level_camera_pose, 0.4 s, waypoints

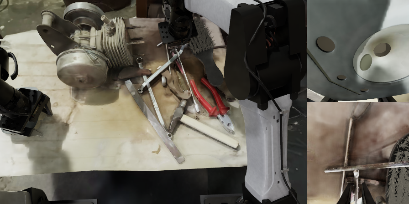R 77 542 472, -1 97 24, 97 -5 24, 19. L -281 541 198, 17 99 -4, 25 0 97, 58. Camera 569, 2 90 44, 100 -2 0
R519635368499597524597495524019 L430635299517599496525500597058

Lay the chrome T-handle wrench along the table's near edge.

R519635368498597524597495525018 L428635299514599495526501597058
